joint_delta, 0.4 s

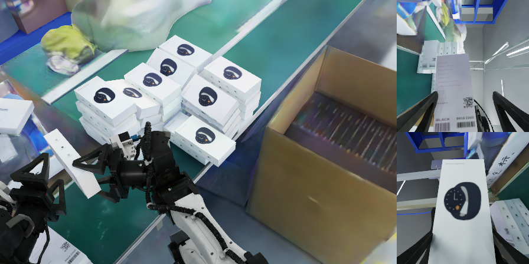R joints -21 37 19 9 -59 88, 256 -173 243, 78 62 -7, -10 1 -99, 79. L joints -45 87 46 40 13 -90, 304 -128 262, 53 -85 -3, 2 -2 100, 94. Camera -203 -6 912, 40 -48 -78, -77 -63 -1

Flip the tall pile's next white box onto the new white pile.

R514500495583527528490 L500500500500500500499
